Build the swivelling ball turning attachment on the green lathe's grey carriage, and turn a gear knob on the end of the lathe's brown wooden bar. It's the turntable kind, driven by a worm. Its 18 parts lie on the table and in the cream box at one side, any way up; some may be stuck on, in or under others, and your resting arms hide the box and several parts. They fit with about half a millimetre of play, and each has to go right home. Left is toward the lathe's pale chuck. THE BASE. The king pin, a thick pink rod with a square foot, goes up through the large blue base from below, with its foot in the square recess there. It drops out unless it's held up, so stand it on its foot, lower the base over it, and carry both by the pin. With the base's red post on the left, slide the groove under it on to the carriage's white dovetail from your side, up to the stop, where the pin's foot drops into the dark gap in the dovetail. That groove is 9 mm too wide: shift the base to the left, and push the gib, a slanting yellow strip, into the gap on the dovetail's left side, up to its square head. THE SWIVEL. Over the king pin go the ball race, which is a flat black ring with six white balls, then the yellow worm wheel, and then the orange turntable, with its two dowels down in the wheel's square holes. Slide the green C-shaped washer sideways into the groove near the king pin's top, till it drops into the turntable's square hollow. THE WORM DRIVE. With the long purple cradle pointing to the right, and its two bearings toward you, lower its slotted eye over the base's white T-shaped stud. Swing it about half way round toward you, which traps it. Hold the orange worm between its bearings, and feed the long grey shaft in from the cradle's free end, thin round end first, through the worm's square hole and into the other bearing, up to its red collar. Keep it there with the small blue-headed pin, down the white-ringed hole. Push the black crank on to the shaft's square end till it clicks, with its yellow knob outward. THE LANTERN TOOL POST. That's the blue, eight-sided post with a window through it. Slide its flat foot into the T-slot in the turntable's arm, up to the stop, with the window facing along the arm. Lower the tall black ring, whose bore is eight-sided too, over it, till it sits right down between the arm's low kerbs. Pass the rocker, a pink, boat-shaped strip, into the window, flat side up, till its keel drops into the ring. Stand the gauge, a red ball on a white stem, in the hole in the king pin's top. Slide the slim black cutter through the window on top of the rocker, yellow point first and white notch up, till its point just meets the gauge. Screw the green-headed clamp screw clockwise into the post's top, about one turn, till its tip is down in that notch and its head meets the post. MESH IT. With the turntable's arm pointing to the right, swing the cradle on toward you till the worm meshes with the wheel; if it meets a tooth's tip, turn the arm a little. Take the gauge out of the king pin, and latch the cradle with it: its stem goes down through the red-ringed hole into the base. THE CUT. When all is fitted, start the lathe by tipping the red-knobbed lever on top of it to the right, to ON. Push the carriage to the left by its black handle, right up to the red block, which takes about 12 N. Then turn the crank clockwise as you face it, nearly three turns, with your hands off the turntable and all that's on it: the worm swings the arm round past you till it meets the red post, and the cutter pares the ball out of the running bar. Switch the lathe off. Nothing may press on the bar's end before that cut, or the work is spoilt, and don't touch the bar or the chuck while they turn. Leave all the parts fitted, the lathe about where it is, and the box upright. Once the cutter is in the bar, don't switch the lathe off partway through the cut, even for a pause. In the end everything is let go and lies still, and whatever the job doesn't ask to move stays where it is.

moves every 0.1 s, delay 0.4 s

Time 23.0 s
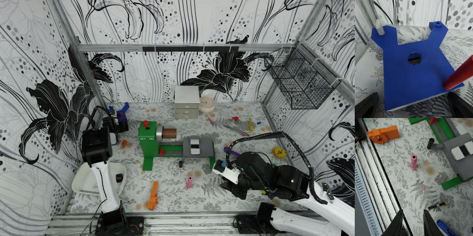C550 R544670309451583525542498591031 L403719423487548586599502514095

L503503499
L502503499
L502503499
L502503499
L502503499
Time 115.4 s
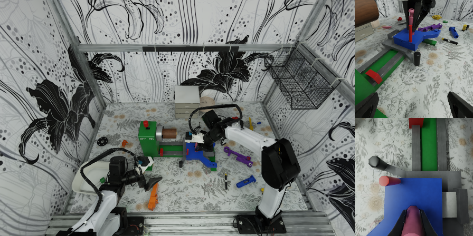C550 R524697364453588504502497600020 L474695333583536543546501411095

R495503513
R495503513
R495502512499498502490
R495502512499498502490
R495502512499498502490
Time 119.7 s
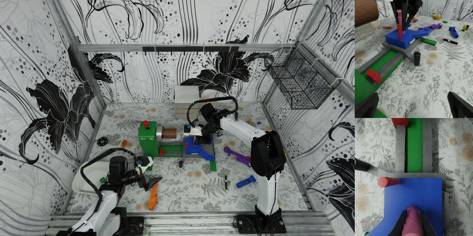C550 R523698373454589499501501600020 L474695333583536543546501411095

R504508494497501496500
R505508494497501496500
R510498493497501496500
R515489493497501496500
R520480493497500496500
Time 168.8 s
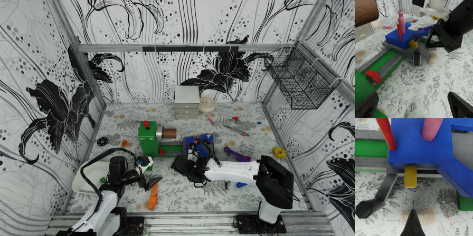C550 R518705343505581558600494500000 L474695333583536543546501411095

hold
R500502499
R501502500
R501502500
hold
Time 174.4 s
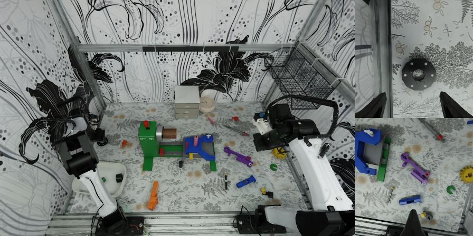C550 R585661346495594533598499519000 L385710384499597526600500504073

L504512503
L504514503
L505515503
L505516502
L505513502
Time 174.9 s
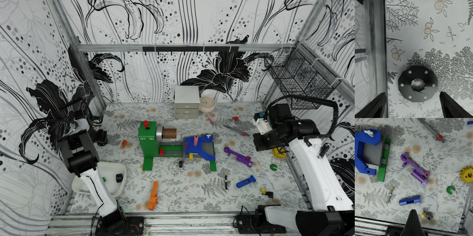C550 R585661346495594533598499519000 L385715386499596527600500504073

L505510501
L505507500
L506506500
L506506500
L505506499
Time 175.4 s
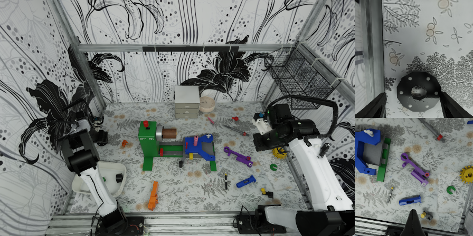C550 R585661346495594533598499519000 L385718387499596527600500504073

L504506498
L503505496
L503505496
L503505496
L501500498499500499509
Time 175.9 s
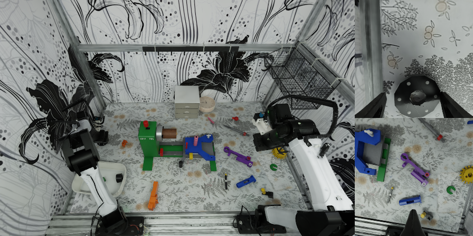C550 R585661346495594533598499519000 L386718388498596528600501503073

L500495500500500500509
L501494498499500500506
L503493495
L505492492498501499500
L505491491
L505491491
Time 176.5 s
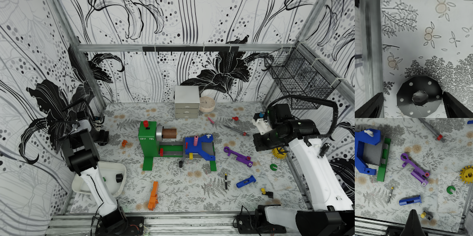C550 R585661346495594533598499519000 L386718388498596528600501503081

L505491492
L504491493
L504491493
L504491493
L504491493
L503491495
L501491499
L499489504503501501500
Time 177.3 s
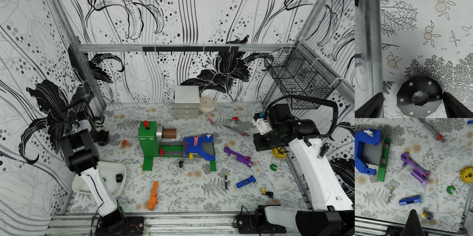C550 R585661346495594533598499519000 L386718387498596528600501503081

L498490506503501501500
L498493506
L498497505
L498498505
L499499504
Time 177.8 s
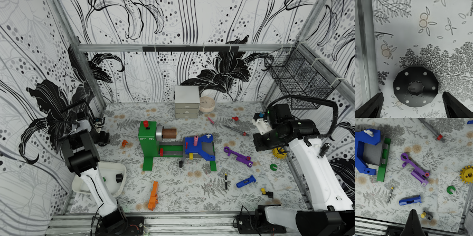C550 R585661346495594533598499519000 L387717384500597525600499503081

L499500503
L500501502
L500501502
L500502501
L500503500
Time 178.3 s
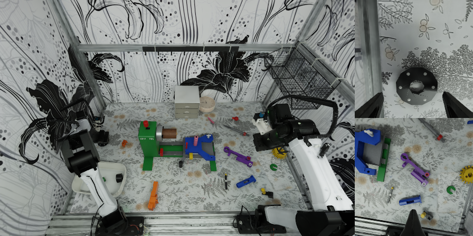C550 R585661346495594533598499519000 L387716385499597526600500503081

L500503500
L500503499
L500503499
L500503499
L500503499
L500503499
L502506499
L504508498
L505510498
L505513497
L505514498
L504515499
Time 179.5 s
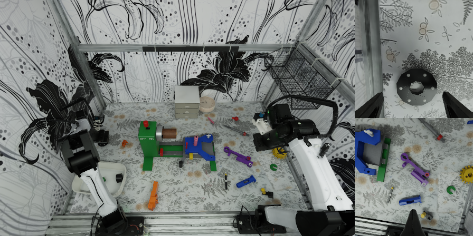C550 R585661346495594533598499519000 L387715386499596527600500502081

L504515499
L504515497
L505513496498499499500
L504511495498498499500
L504511495498498499500
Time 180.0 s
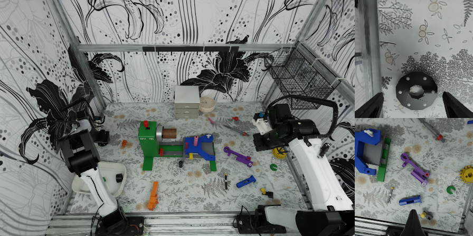C550 R585661346495594533598499519000 L387716387499596528600501502081

L504509496
L503507497
L502505498
L500504498
L499503498
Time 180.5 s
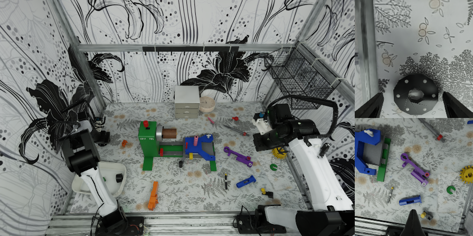C550 R585661346495594533598499519000 L387718387499596528600500502081

L499502498
hold
hold
L499503499
L499506499
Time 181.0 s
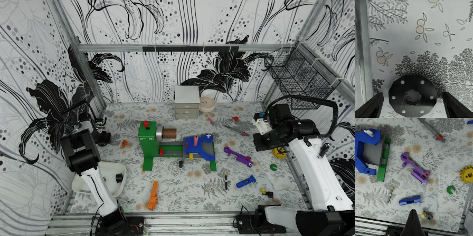C550 R585661346495594533598499519000 L388720386500596527600499503081

L499509498
L500500500
L500500500500500500500
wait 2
L500500499500500500466
L500500499499500500466
L500501499499500500481
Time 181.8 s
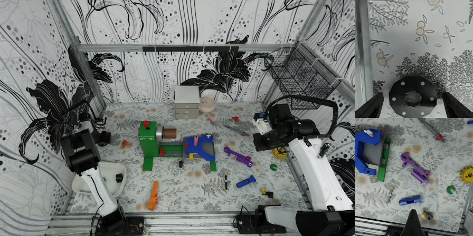C550 R585661346495594533598499519000 L388720387500596528600499503081

L500500499499500500487
L500500499499500500487
L500500499499500500487
L500495499
L500490499
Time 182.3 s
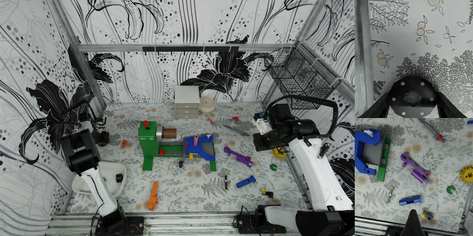C550 R585661346495594533598499519000 L388720387499596528600500503062

L500476499
L500460500
L499462503
L499468503
L500477501
L499479501503500501490
L498478504504500502490
L498478505505500502490
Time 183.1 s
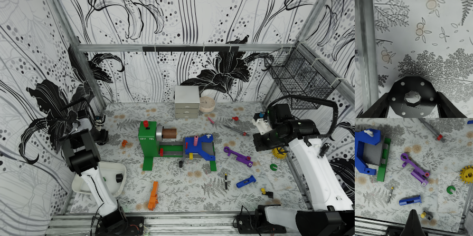C550 R585661346495594533598499519000 L388716386500597525600499504062

L497478505505500502490
L497481506505500502490
L498488504503500501490
L499497502
L500503499
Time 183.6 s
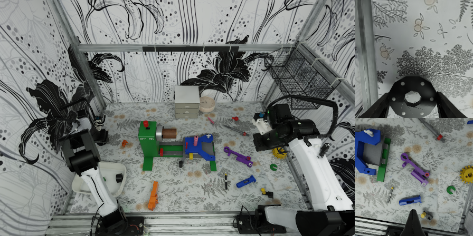C550 R585661346495594533598499519000 L389715385501597524600498504062

L501504499
L501504500
L501504500
L500504500
L500504500
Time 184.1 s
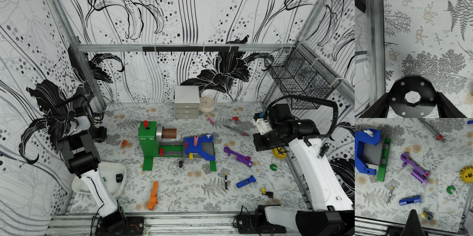C550 R585661346495594533598499519000 L388709387499596528600500504062

L500504500
L501504500
L501503500
L501503500
L500503500
L500503500
L501503500
L501504499
L501503499
L500502499
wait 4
R484495502499502508500 L508485497504506500490
R469491505499504516500 L516469496509511500490
R446482506496506528500 L528446490515519501490
R428475504495508537500 L535422488523524503490
R417468500489508542540 L542408487529529505490
